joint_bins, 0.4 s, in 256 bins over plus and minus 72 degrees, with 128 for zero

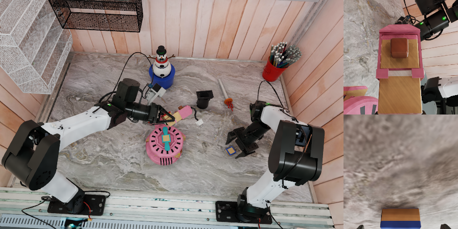R joints -9 101 58 -62 -18 49, 235 -287 25, -20 35 -92, -87 -49 0, 65. L joints -30 93 57 -1 55 -40, 281 -21 178, -2 -94 -35, -33 -33 89, 31. Camera -91 -30 853, 50 1 -86, 4 -100 2

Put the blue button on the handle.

128 128 128 128 128 128 183 128 128 128 128 128 128 51
